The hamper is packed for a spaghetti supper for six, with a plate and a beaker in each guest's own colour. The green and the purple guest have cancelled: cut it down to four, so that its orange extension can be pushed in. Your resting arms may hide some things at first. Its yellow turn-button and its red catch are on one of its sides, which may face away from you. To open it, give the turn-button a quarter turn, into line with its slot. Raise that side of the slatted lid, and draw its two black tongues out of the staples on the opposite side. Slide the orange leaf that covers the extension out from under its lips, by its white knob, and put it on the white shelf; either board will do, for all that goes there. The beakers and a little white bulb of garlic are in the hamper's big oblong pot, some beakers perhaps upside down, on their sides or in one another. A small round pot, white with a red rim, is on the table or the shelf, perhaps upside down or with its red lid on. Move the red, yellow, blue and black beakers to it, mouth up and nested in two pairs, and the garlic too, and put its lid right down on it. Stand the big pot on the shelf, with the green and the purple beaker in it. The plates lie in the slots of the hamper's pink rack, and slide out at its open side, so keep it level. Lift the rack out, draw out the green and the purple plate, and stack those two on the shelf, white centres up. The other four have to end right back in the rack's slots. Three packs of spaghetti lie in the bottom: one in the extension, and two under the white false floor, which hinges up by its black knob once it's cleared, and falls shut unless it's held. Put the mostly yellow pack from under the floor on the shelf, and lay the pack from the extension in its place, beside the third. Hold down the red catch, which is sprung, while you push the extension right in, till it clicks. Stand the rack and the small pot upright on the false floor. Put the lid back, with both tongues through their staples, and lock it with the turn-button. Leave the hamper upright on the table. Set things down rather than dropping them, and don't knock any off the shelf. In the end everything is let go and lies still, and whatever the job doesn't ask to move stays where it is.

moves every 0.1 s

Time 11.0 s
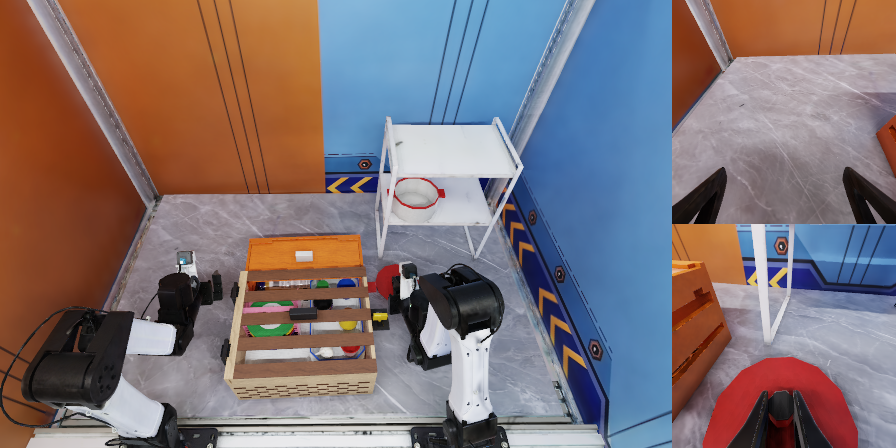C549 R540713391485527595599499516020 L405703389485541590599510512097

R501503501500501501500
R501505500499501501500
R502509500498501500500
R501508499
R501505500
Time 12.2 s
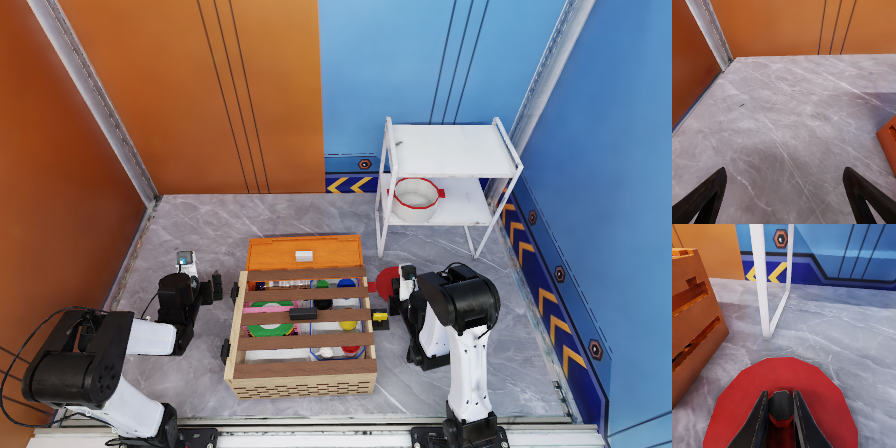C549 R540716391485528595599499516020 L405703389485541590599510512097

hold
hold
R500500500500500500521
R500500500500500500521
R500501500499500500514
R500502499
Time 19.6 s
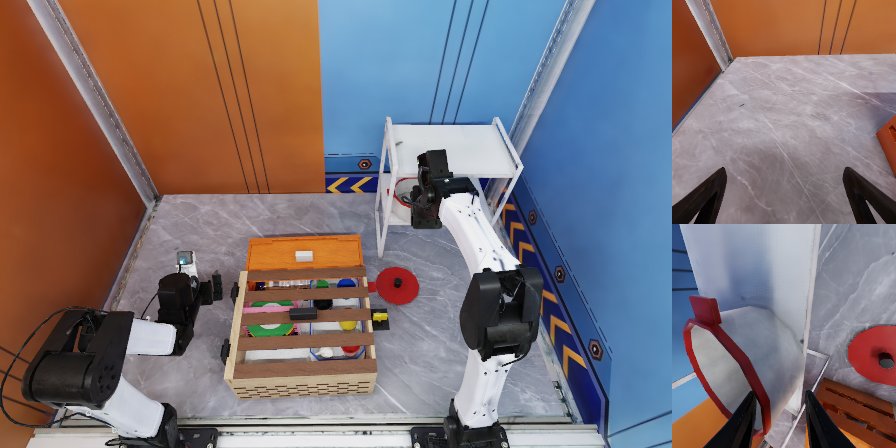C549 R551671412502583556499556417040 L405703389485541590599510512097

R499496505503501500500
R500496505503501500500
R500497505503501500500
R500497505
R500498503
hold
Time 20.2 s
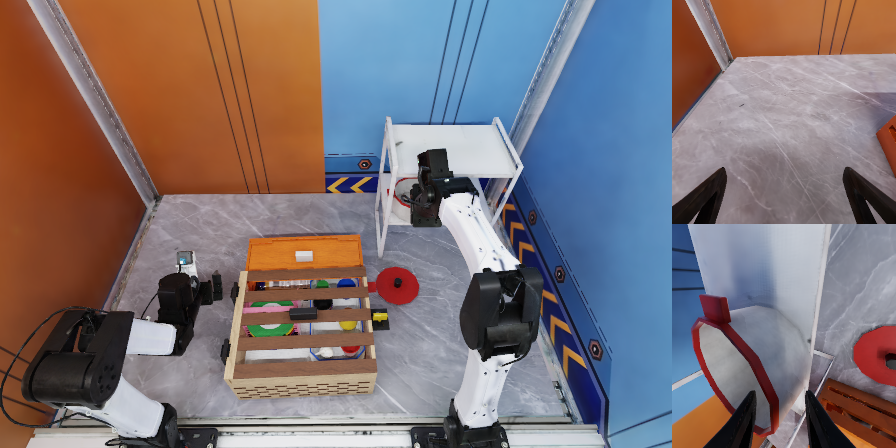C549 R551670414501581558499558419040 L405703389485541590599510512097

hold
hold
hold
hold
hold
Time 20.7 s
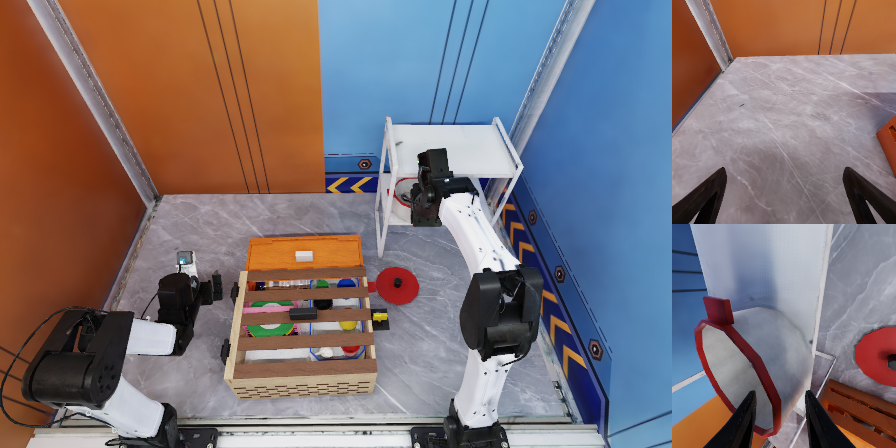C549 R551670414502581559498559419040 L405703389485541590599510512097

R500501499500500500488
R500501499500500500488
R500501499500500500493
hold
R500502499
R500502499
R500502498499500500491
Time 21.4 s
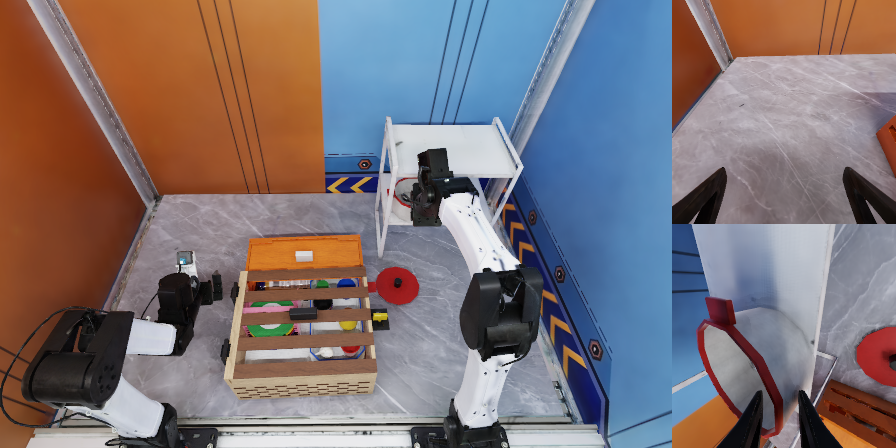C549 R551670414502581559498559419027 L405703389485541590599510512097

R500502498499500500491
R500501498
hold
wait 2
R500501499499500500495
R500501499499500500495
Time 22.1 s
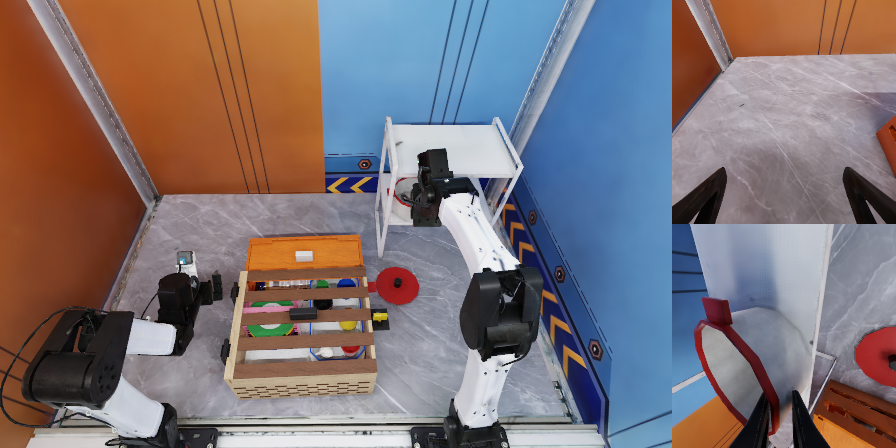C549 R551670414502581559498559419017 L405703389485541590599510512097

hold
hold
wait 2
R500501499499500500495
R500501499500499500495
hold
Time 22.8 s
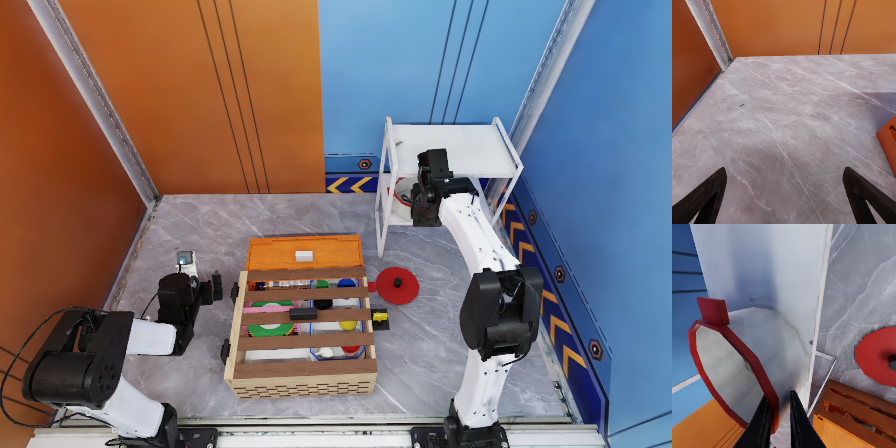C549 R551670414502581559498559419015 L405703389485541590599510512097

hold
hold
hold
R499501499499499500490
hold
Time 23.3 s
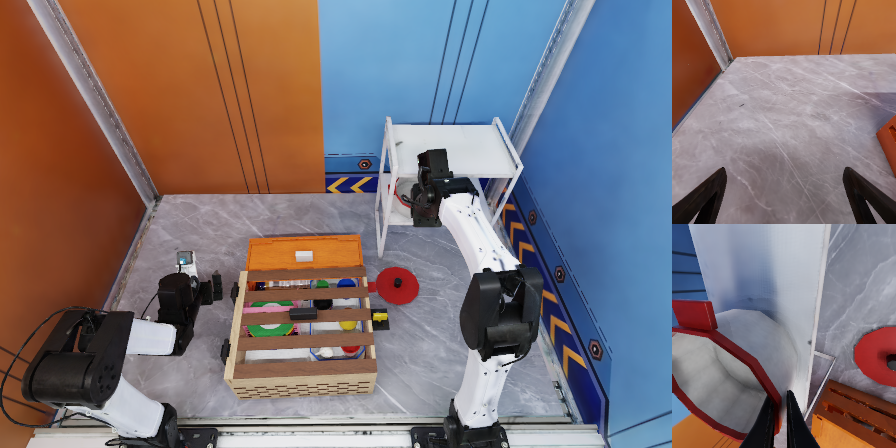C549 R551670413502581558498558419006 L405703389485541590599510512097

hold
R499498502501499500506
R498496505502499500506
R499495505503500500505
R499497503
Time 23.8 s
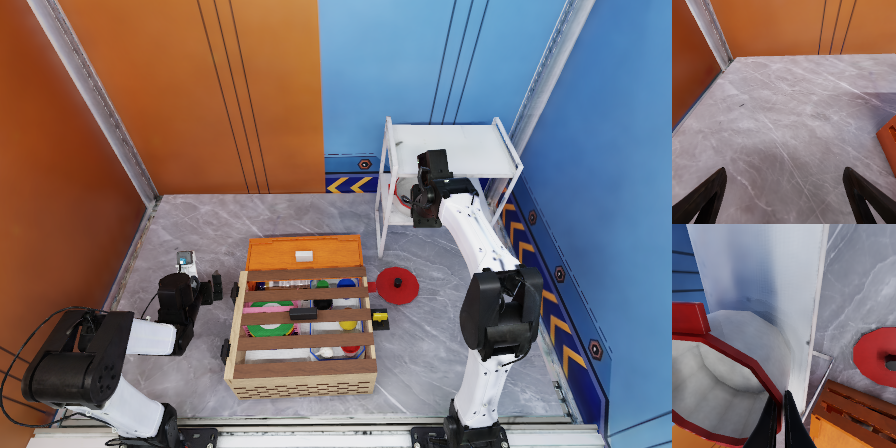C549 R551671413502581558498558419006 L405703389485541590599510512097

R500498501
hold
hold
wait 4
R500499501500500500494
R500499501500500500494
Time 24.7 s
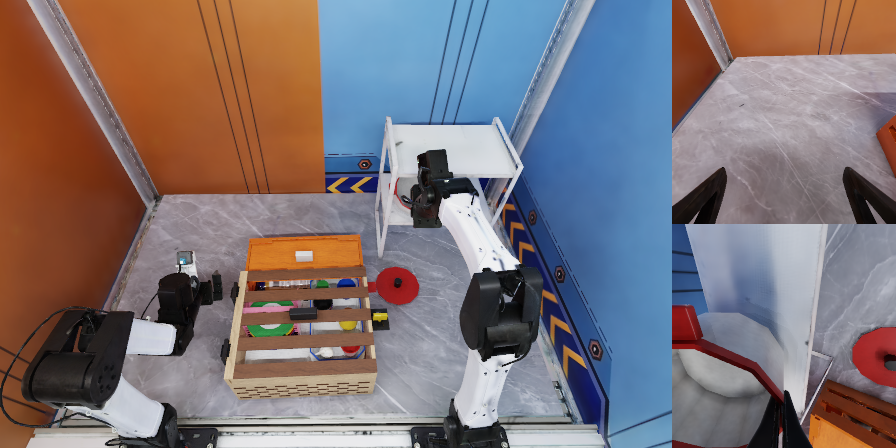C549 R551671413502582558498558418003 L405703389485541590599510512097

R500498502
R500498502
R500497502
R500497502
R500498502
R500497502
R500497502
R499498502
R499499501
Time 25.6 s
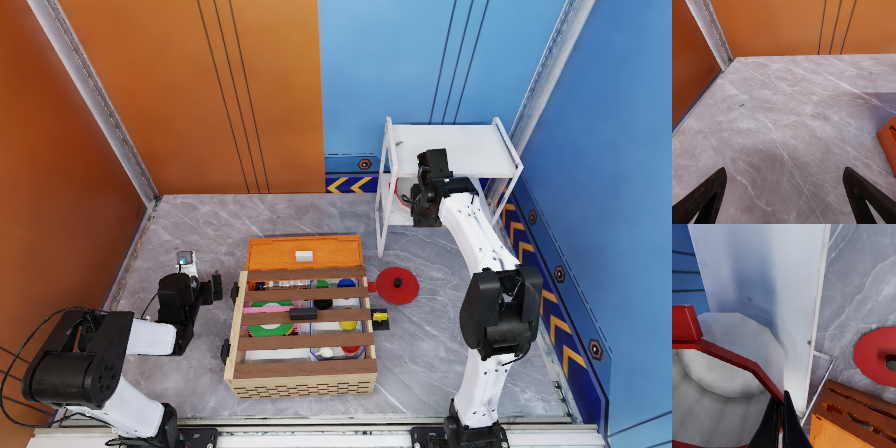C549 R551670414502581558498558419003 L405703389485541590599510512097

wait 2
R504496496502500500498
R508493491503499500498
R510491486504499500498
R513487481504499501498
R512486471502500501498
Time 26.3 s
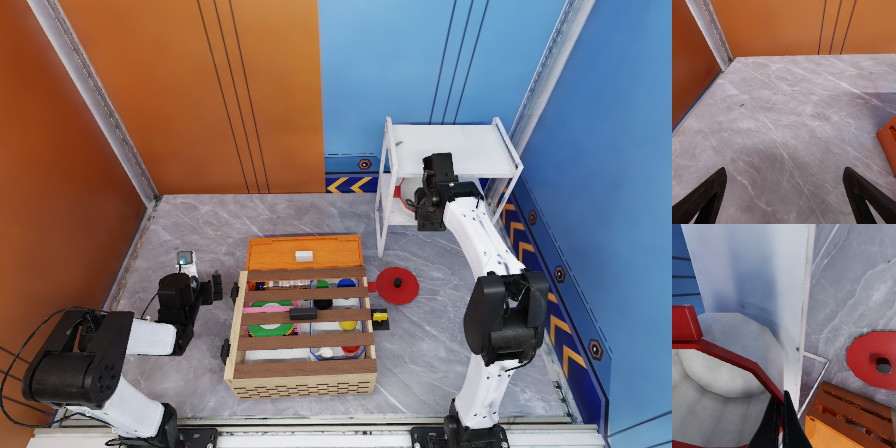C549 R554671410502581558498558419003 L405703389485541590599510512097

R510489464499500501498
R506493455495499500498
R504496448492499500498
R503498452492499500498
R503501449489499500498
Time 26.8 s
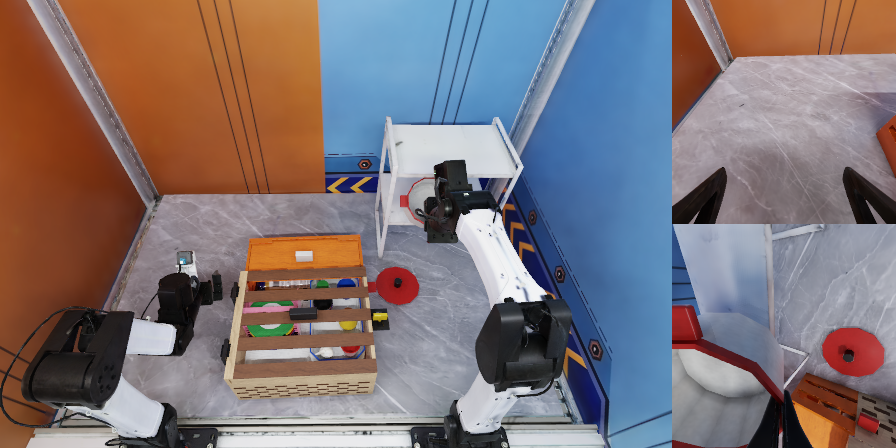C549 R556667397502584555498555416003 L405703389485541590599510512097

R503502447486499501498
R503505446484499501498
R503505442481499501498
R502504439480499501498
R501503445481500501498
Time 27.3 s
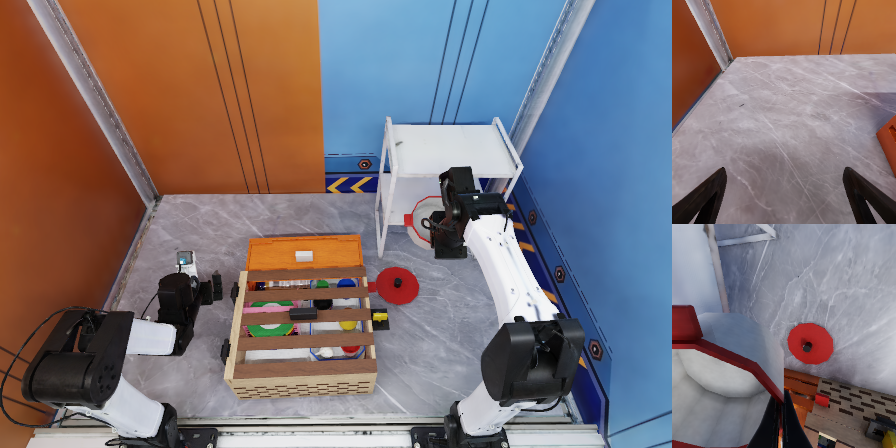C549 R557667381502592539498539408003 L405703389485541590599510512097

R501498444484500501498
R501494443487500501498
R501493452491500501498
R501497449493494500498
R500505445492488499498
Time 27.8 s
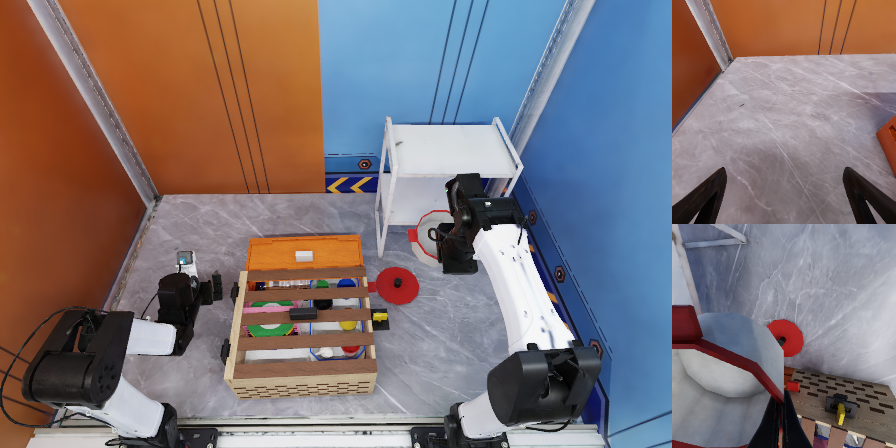C549 R557664367501595532500532405003 L405703389485541590599510512097

R499511450492487499498
R499510456492483498498
R498510464493480498498
R498513466492477497498
R498514466492476497498
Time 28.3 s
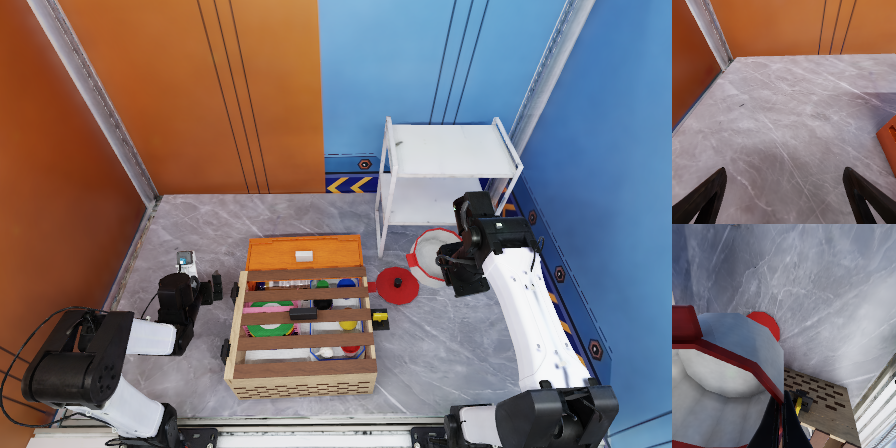C549 R557664357498596530519529406003 L405703389485541590599510512097

R498514466492475496498
R498513467491475496498
R498513467491475497498
R498514466490475497498
R497515465490475497498
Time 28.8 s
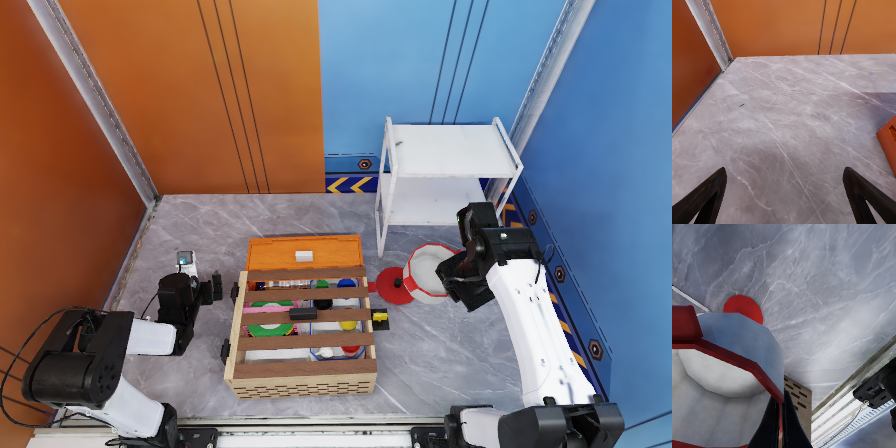C549 R557667350497597524549523416003 L405703389485541590599510512097

R496514464490475497498
R496513465490475498498
R497513465490475498498
R496514465490475498498
R496514464490475498498
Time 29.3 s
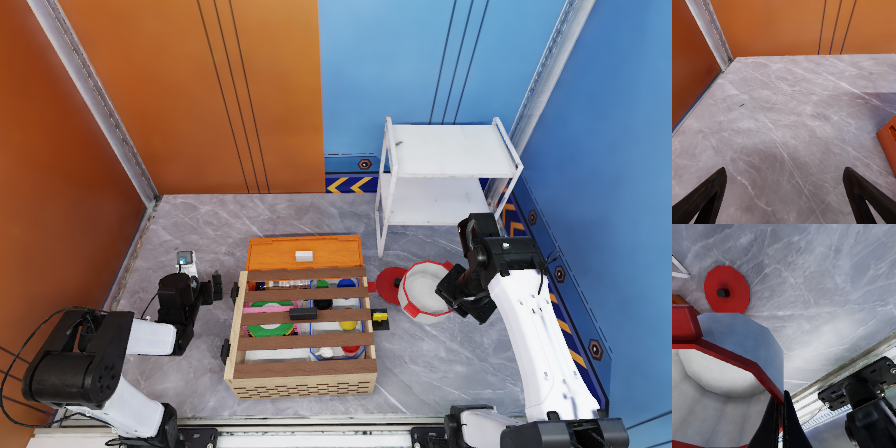C549 R557669343496598519572516433003 L405703389485541590599510512097

R496514464489475498498
R496513464489476498498
R496514465489475498498
R495514465489475497498
R496514466490475497498
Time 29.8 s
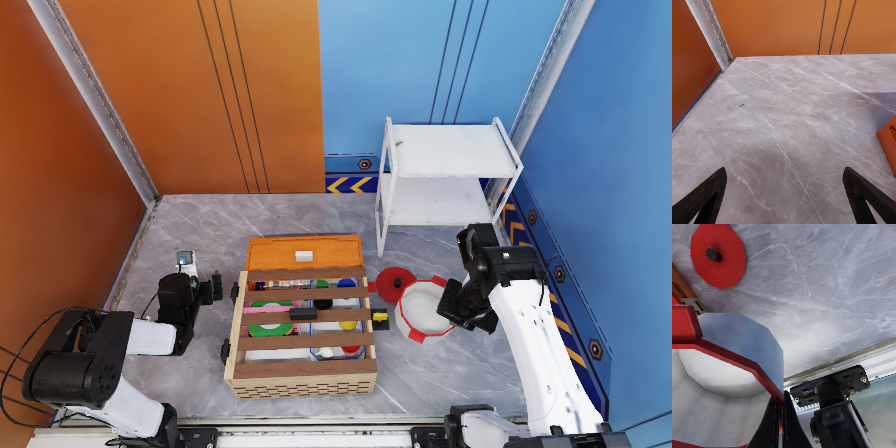C549 R556671336496599513589510455003 L405703389485541590599510512097

R496514468491475497498
R498516468490475496498
R498518468490475496498
R497521472490475496498
R497522476491476496498
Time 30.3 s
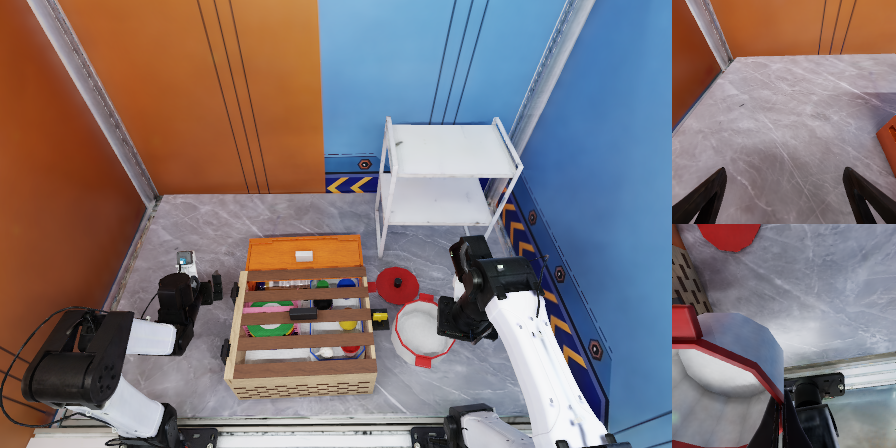C549 R555674331498600509599504483003 L405703389485541590599510512097

R496530488494480496498
R495536500497484497498
R495541508497490498498
R495541513497494499498
R496541512497497500498
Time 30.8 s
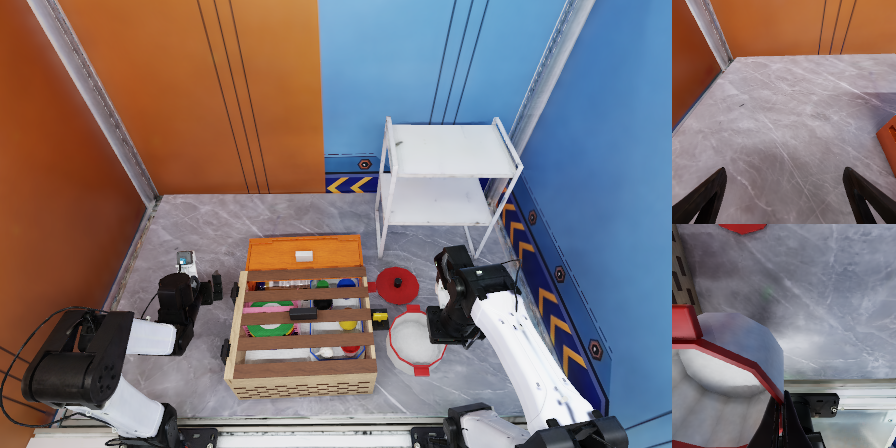C549 R554686334500600507600500499003 L405703389485541590599510512097

R497539507496498500498
R497536501497499501498
R496533500497499501498
R495531497497500502498
R495529496497500503498
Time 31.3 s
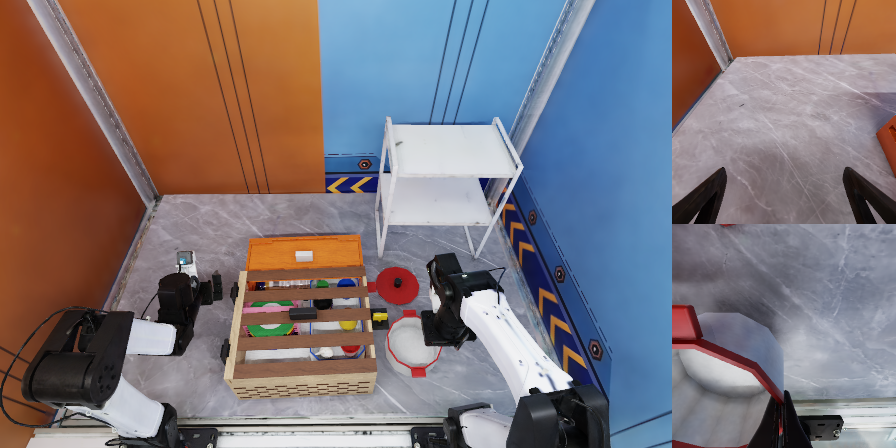C549 R554697338502600506600498500003 L405703389485541590599510512097

R494527494497500503498
R495526489496500503498
R497525485494500502498
R497524483493500502498
R497519483493500502498
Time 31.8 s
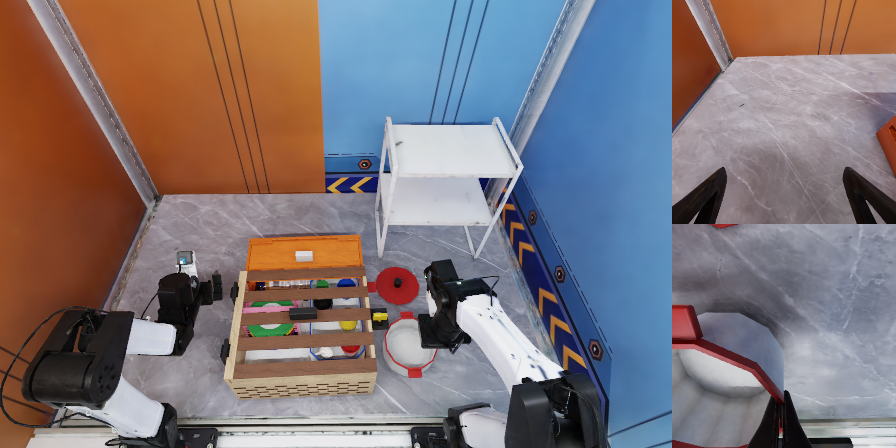C549 R554704339501600508600499500003 L405703389485541590599510512097

R497517483493500502498
R497517482493501501498
R498516481492500501498
R498516477490500501498
R499515475490501501498
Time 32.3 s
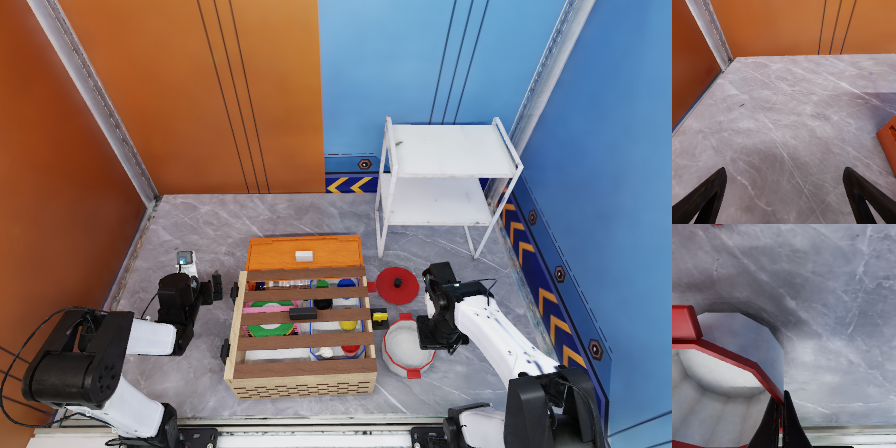C549 R554706340501600508600499501003 L405703389485541590599510512097

R500515472489501501498
R500514472489501501498
R500512475490501501498
R499510476490501501498
R499510476490501501498
R499510476490501501498
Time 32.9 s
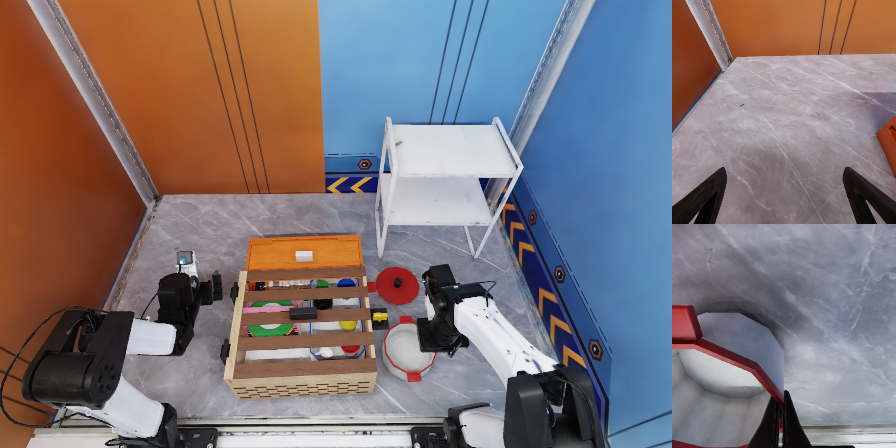C549 R554708338502600506600498501003 L405703389485541590599510512097

R499510477490501501498
R499508479491501501498
R499505485494501501498
R499502491497500501498
R499501495
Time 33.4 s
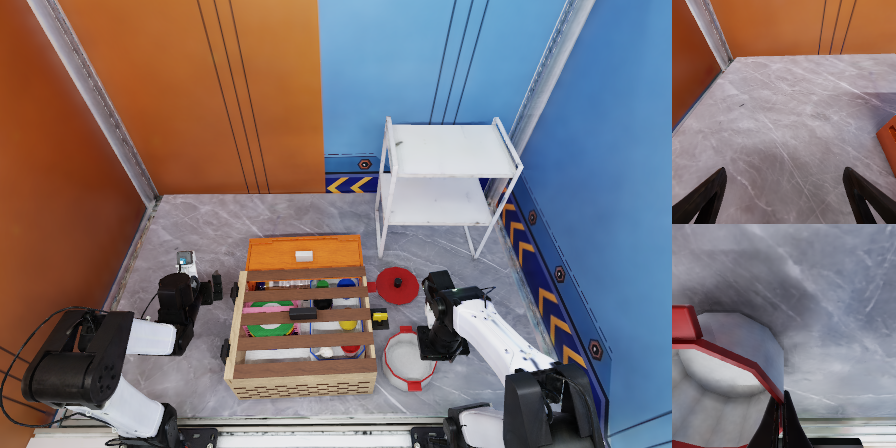C549 R554710334500600499600500500003 L405703389485541590599510512097

R500499498
hold
hold
hold
hold
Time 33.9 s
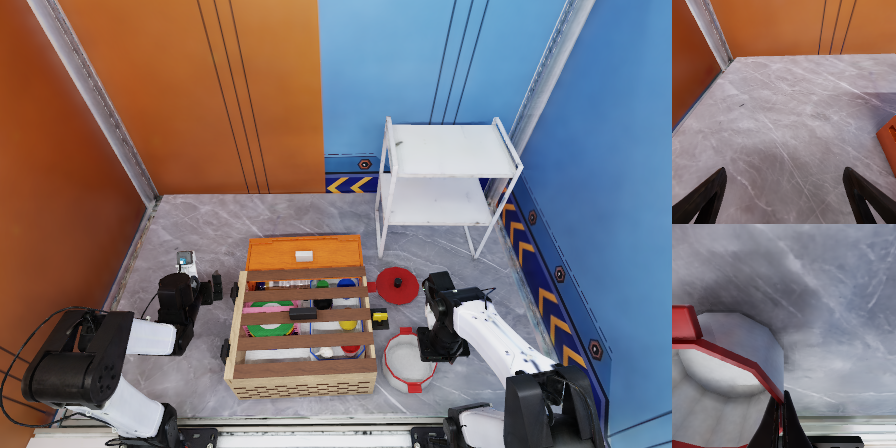C549 R554710333500600499600500500003 L405703389485541590599510512097

hold
hold
hold
R500500502500500499516
R500500502500500499516
R500500502500500499512
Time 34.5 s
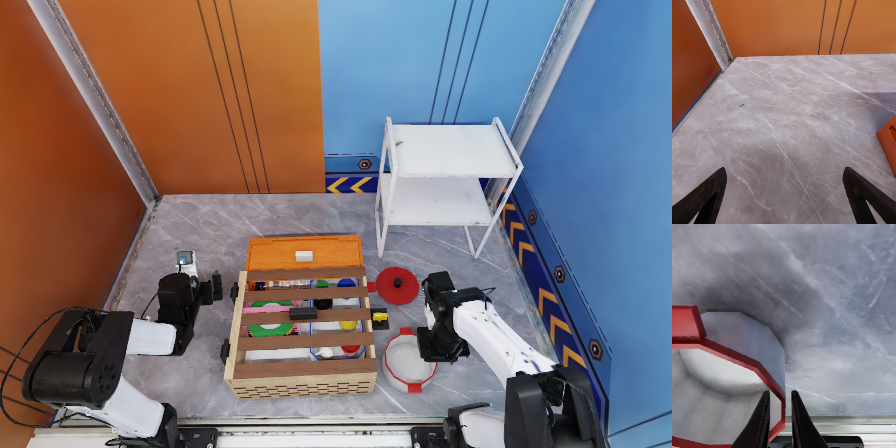C549 R553710333500600499600500501017 L405703389485541590599510512097

hold
R501500502
R501500502
R501496502504501500500
R501491502508501501500
R500481502515501502500
R501476501519501503500
R499469494511509503523
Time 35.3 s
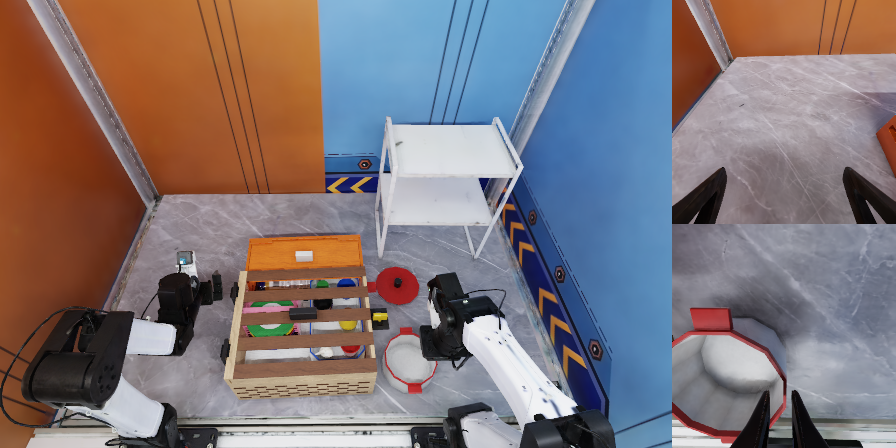C549 R553703334498599515600502500023 L405703389485541590599510512097

R497464488501517503523
R493469494494523503512
R489473503494527503500
R488483504492528504500
R487486504492529504500
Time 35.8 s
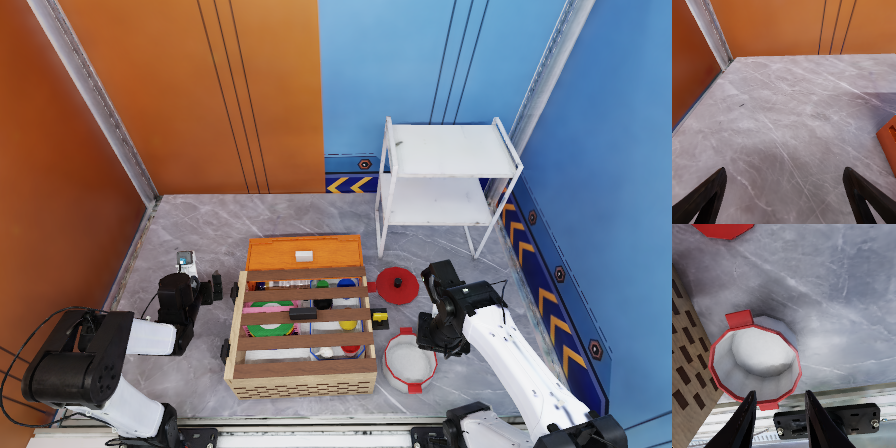C549 R549694334497599512598505479040 L405703389485541590599510512097

R486484506493529505500
R484481507494529505500
R483482507493529506500
R483483505492529506500
R483484505492529506500
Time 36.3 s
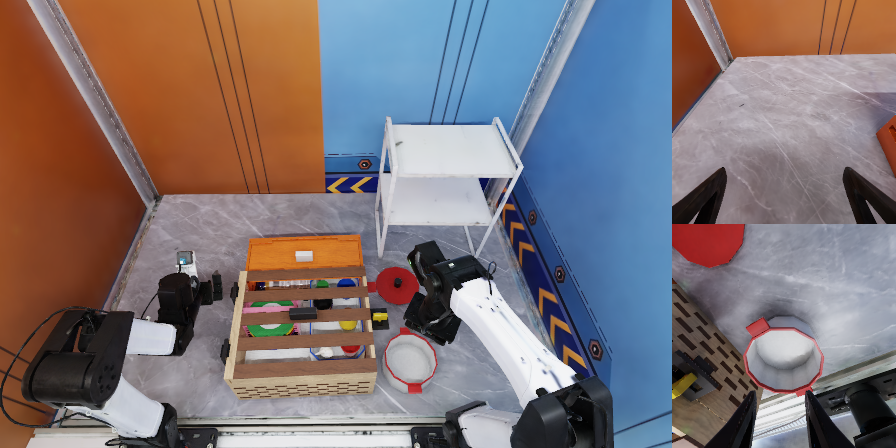C549 R544688338496600505586506449040 L405703389485541590599510512097

R483483504492528506500
R482483505492528506500
R482483505491528506500
R482484505491528506500
R483485504491528506500
